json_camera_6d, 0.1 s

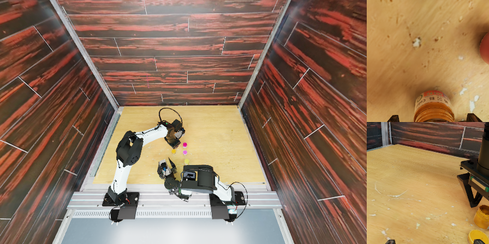R -120 250 818, -38 -69 62, 92 -38 14, 62. L -68 166 957, 12 53 84, 67 58 -46, 56. Camera 884, 0 -62 -79
{"right": {"position": [-0.120, 0.250, 0.818], "rotation": [-0.140, -0.622, -0.771, 0.915, -0.378, 0.139], "gripper": 0.062}, "left": {"position": [-0.068, 0.166, 0.957], "rotation": [0.729, -0.620, 0.289, 0.674, 0.576, -0.463], "gripper": 0.056}}

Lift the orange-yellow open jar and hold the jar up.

{"right": {"position": [-0.120, 0.250, 0.818], "rotation": [-0.140, -0.622, -0.770, 0.915, -0.378, 0.139], "gripper": 0.062}, "left": {"position": [-0.066, 0.169, 0.963], "rotation": [0.730, -0.618, 0.292, 0.673, 0.576, -0.465], "gripper": 0.046}}
